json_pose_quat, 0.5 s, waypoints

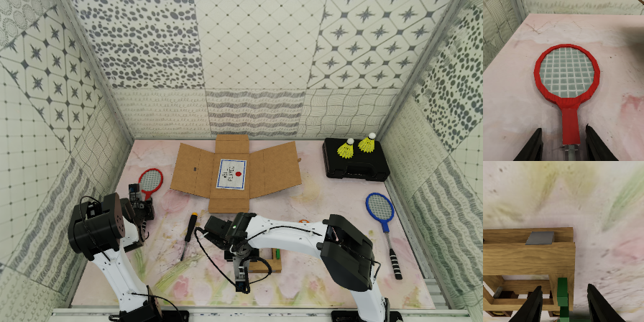R 190 50 53, 17 -3 -98, 2 100 -3, 44. L 409 432 17, 89 7 -46, 9 -100 1, 42. Camera -109 49 882, 64 1 -77, 0 -100 0
{"right": {"position": [0.190, 0.050, 0.053], "rotation": [0.086, 0.008, 0.996, -0.016], "gripper": 0.044}, "left": {"position": [0.409, 0.432, 0.017], "rotation": [0.020, -0.852, -0.038, -0.521], "gripper": 0.042}}

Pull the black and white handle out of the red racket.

{"right": {"position": [0.200, 0.050, 0.085], "rotation": [0.116, 0.024, 0.993, -0.003], "gripper": 0.046}, "left": {"position": [0.415, 0.432, 0.013], "rotation": [0.021, -0.853, -0.040, -0.520]}}
